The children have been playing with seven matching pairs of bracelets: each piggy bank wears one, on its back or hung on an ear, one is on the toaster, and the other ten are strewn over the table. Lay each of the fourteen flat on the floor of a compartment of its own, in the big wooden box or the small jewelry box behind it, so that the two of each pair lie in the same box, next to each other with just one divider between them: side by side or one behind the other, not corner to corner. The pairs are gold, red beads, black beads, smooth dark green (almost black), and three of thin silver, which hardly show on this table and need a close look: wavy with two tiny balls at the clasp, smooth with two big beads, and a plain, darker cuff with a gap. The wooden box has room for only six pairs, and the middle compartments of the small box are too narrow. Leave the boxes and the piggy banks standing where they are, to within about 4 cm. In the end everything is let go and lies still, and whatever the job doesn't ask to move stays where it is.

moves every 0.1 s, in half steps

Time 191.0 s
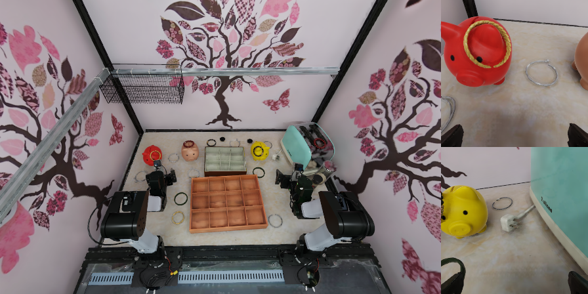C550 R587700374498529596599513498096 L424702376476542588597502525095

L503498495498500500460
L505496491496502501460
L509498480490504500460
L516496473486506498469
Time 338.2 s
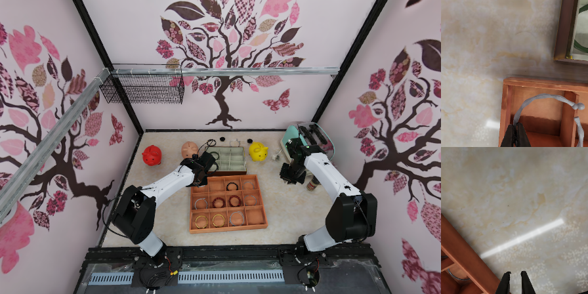C550 R579688351500600508589504455012 L469696358479591536597516517004

L496502491
L496500491
L496500491
L497500492
L497500492
L496500491
L497500492
L497500492
L496500491
L497500492
L497500492
L497500492
L496500491
L497500492
L497500492
L499500492
L499500492
L499508492498498500497
L498516490496494501497
L498518490494494501497
L498522490494494501497
L498526490494496503497
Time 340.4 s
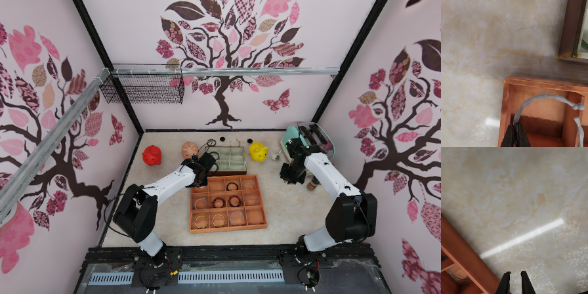C550 R579688351500600508589504455012 L469698358478591534597516519004

L499530492
L499534494
L501534496
L502532500
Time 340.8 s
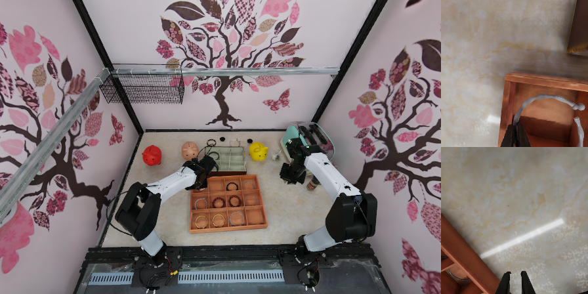C550 R579688351500600508589504455012 L468703356476592532596518519004

L504530501
L505530503
L504532501
L504530501
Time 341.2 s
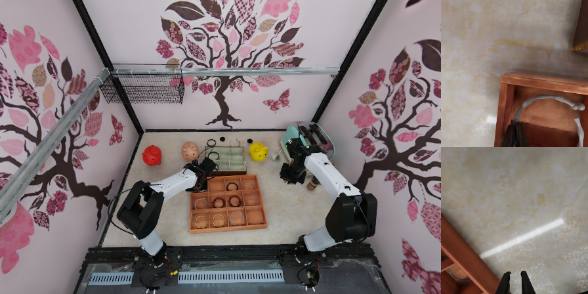C550 R579688351500600508589504455012 L468707356476592532596518520004

L504528501
L507522503
L505522503
L504522501
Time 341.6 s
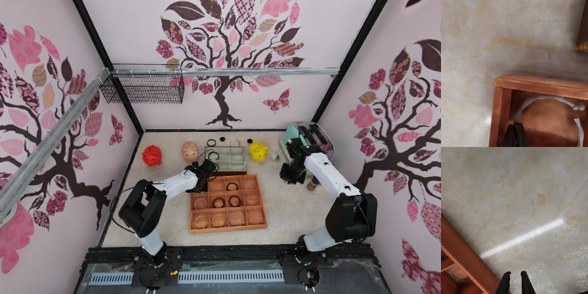C550 R579688351500600508589504455012 L468710357477592532596518520004

L504524499
L504518499
L504512499
L504506499
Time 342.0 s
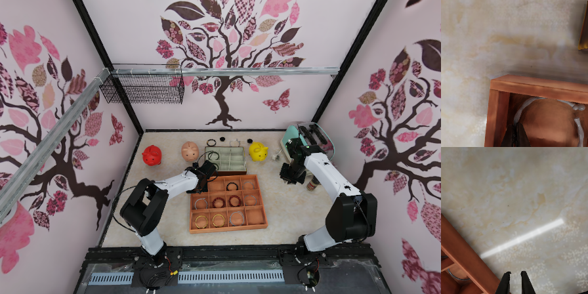C550 R579688351500600508589504455012 L468712357477592532596518520004

L502506498
L502506498
L501506496
L502506498
L501506496
L501506496
L501506496
L501506496
L502504498
L502504498
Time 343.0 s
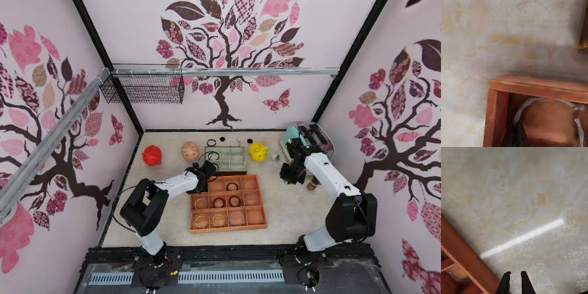C550 R579688351500600508589504455012 L468712357477592533597517520004

hold
hold
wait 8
L500500500500500500514
L500500500500500500507
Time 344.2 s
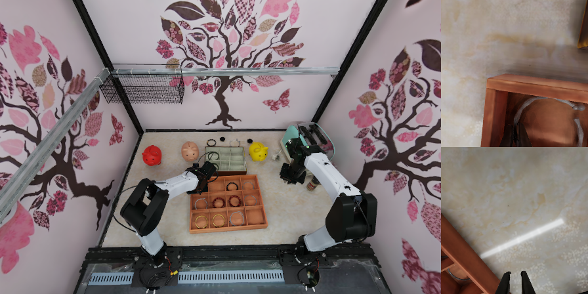C550 R579688351500600508589504455012 L468713357477592533597517520010

L500500500500500500505
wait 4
L497490496
L495482495
L495462493498500500500
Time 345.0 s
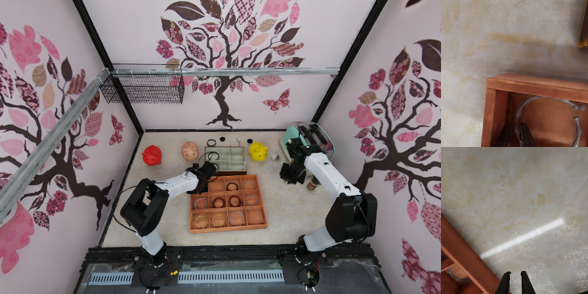C550 R579688351500600508589504455012 L468713356476592532596518519012

L495444493
L502428498498502500500
L507420503500504500500
L524424510494518501500
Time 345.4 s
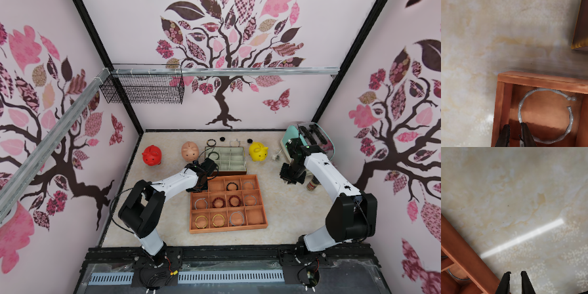C550 R579688351500600508589504455012 L468706356476592531596519519012

L539430511488532502500
L562430528482556503500
L579438535474572505500
L587452546470590505500
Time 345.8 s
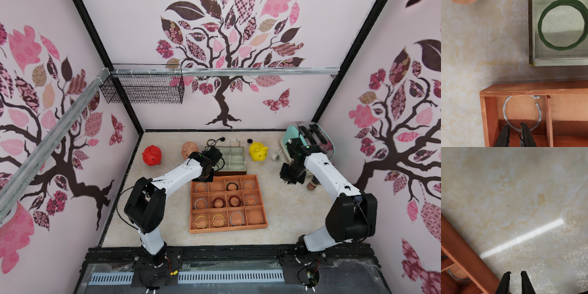C550 R579688351500600508589504455012 L478695364482593532598520496012

L590458551470600503500
L589466553476610500500
L587472556481614497500
L578484553487612496500
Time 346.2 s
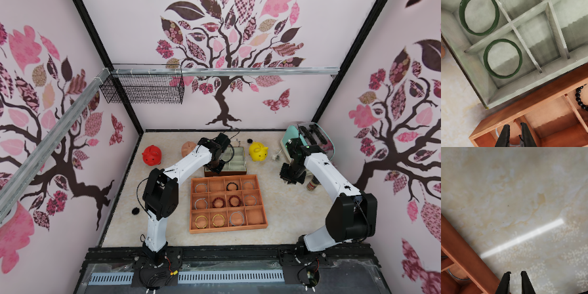C550 R579688351500600508589504455012 L494690374497596529583519448012

L573492554491610495500
L569500545497602492500
L568504539499598492500
L564508527501588492500
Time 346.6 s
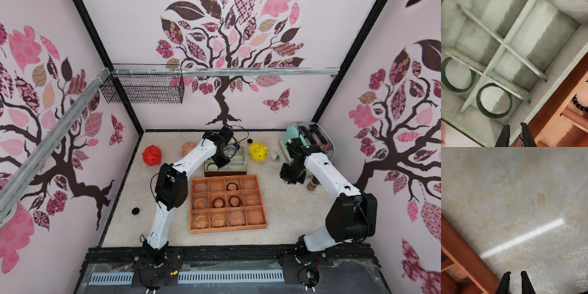C550 R579688351500600508589504455012 L504692382510596526551518416012

L563508525504580489500
L554512517504570489500
L551512511504562489500
L549508512504550487500
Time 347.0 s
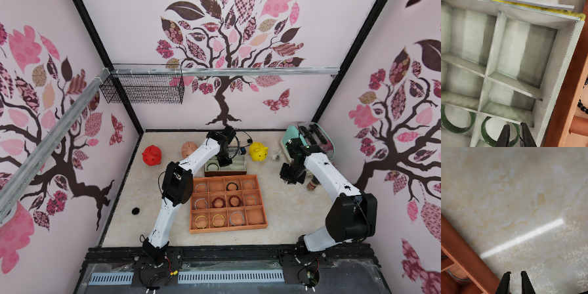C550 R579688351500600508589504455012 L510697384518596522523517404012

L546506510504542487500
L538502506502530487500
L529498503502522489500
L525492502502516489500
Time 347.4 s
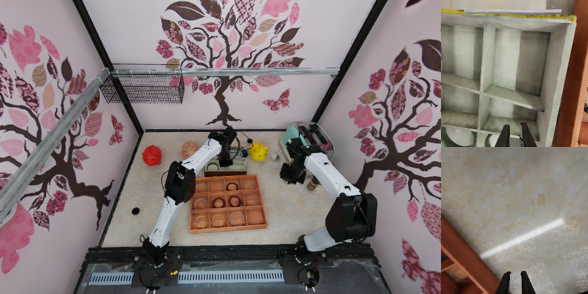C550 R579688351500600508589504455012 L512699385520596520511518402012

L523488504502512487500
L523490502500510488500
L522490500500508488500
L520490500500508490500
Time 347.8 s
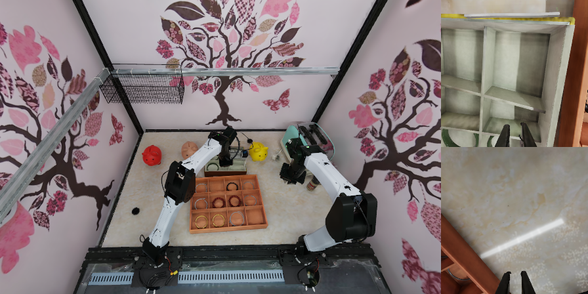C550 R579688351500600508589504455012 L512699385521596520510518402012

L520490500500508490500
L520490500498508490500
L518490501498506490500
L518490501498506490500
L518490497498506490500
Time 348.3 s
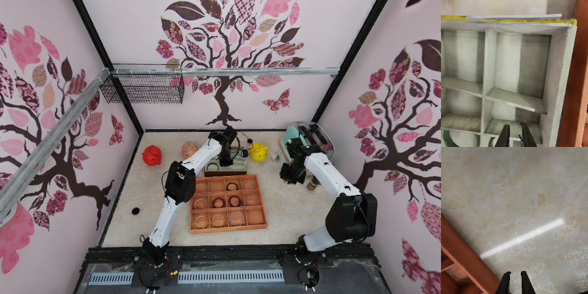C550 R579688351500600508589504455012 L513699386521596520510519402012

L518490497498506490500
L518488497498506490500
L518490497498506490500
L518490497498506490500
L518490497498506490500
L518490497498506490500
L518490497498506490500
L516490499498506490500
L512490500501506492500
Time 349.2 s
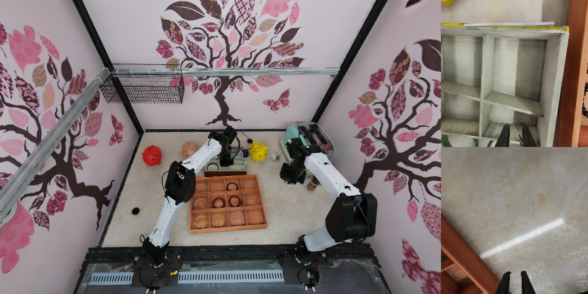C550 R579688351500600508589504455012 L514699385524595519509517402012

L509492503501504496500
L505496503
L503496504
L502496502
L502496502
L502496502
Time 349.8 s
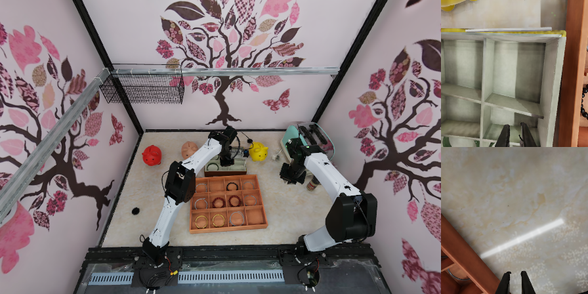C550 R579688351500600508589504455012 L515699385525595519508517402012

L502510502500500498513
L503524504500500498513
L500538502500498498507
L498548500
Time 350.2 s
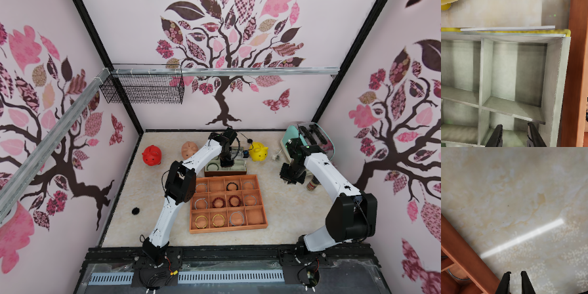C550 R579688351500600508589504455012 L515702385525595518508517402024

L499536496
L503516495
L506508477498502498500
L505504457490504500500
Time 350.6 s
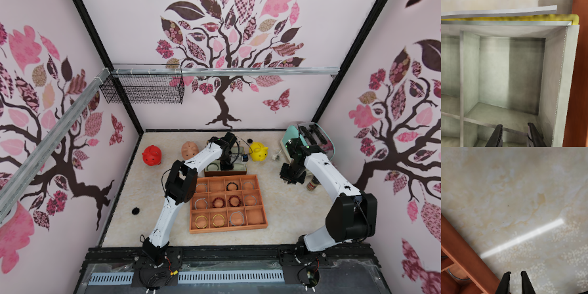C550 R579688351500600508589504455012 L515708384525595517507516402024

L503502437486506500500
L500506417480508502500
L500506411480510502500
L501508404478510504500
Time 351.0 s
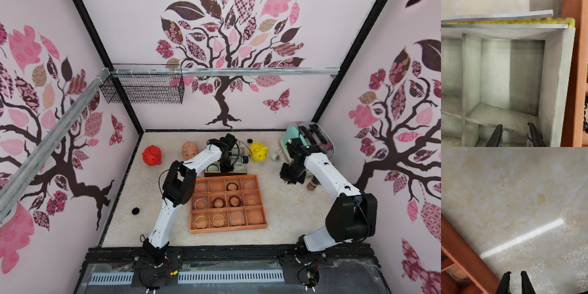C550 R579688351500600508589504455012 L515707381527595519506518402023

L500508419478508504500
L498512429478506504500
L496504464486502502500
L496496487494498501500
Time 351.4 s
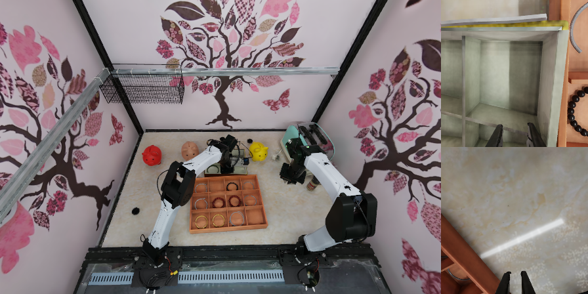C550 R579688351500600508589504455012 L516707379527594519504518402023

L496490503500496500500
L497488505
L495472505
L495454507
L495448505
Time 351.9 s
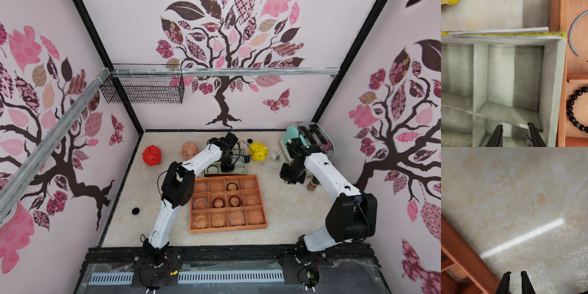C550 R579688351500600508589504455012 L516702380528594520505519402023

L490452500
L487476494494496503500
L484494493493496505500
L486504492493496505500
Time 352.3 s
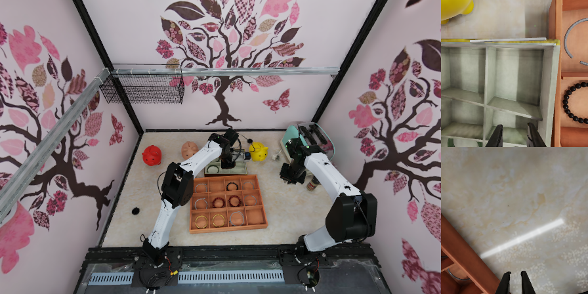C550 R579688351500600508589504455012 L516697380528594520505519402023

L487504496494496503500
L490500500
L490500502
L492500501
L492500501
L492500501
L492500501
L492500501
L492500501
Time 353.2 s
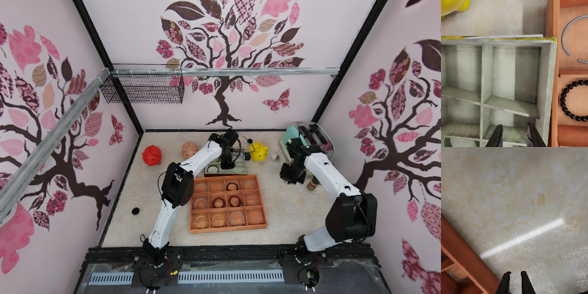C550 R579688351500600508589504455012 L516697380527594518505518402023

L494500501
L496500501
L496498503
L496500503
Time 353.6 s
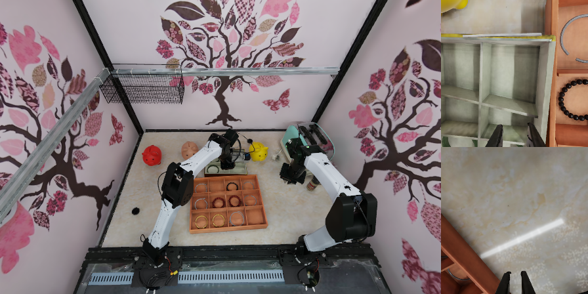C550 R579688351500600508589504455012 L516697379527595518505517402023

L499500504
L499500504
L499500504
L496500503
L496500503
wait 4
L497490515506496497506
